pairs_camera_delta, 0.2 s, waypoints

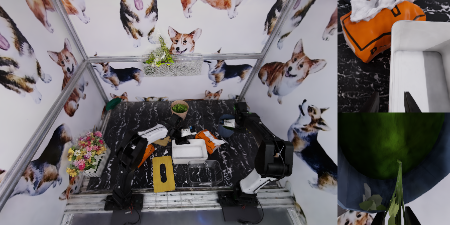R 460 92 910, 41 27 87, 20 -96 20, 24. L 124 181 908, 71 46 53, 3 74 -68, 33. Camera 896, -1 -64 -77

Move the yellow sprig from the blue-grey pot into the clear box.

R: position x=+0 y=+0 z=+0 rotation rx=+0.0 ry=+0.0 rz=-0.1 grip=-7 | L: position x=+1 y=-2 z=-3 rotation rx=+0.1 ry=+0.6 rz=-0.1 grip=+1
